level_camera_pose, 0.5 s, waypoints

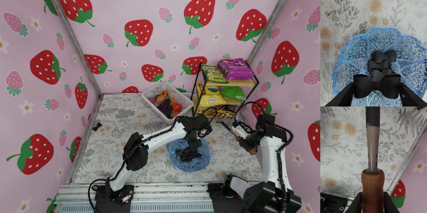R 448 713 328, 9 95 29, 86 -22 45, 30. L 189 753 353, 30 95 12, 35 1 -94, 64. Camera 885, 0 77 63, 100 0 0
R612678332509595529586478545030 L547688338530595512535501406064

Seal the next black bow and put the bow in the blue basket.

R609677332501595530588485546012 L550707335522597509537500407056
